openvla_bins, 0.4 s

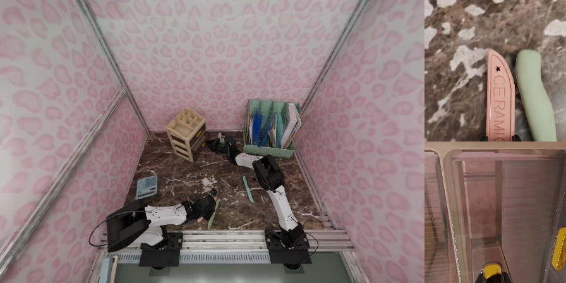R -36 10 983, -85 -27 46, 16 69 71, 13. L -16 366 844, 34 22 91, 79 46 -41, 18. Camera 898, -2 -63 -77

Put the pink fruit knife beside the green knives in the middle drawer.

158 141 116 128 128 128 0 130 120 119 128 128 128 0
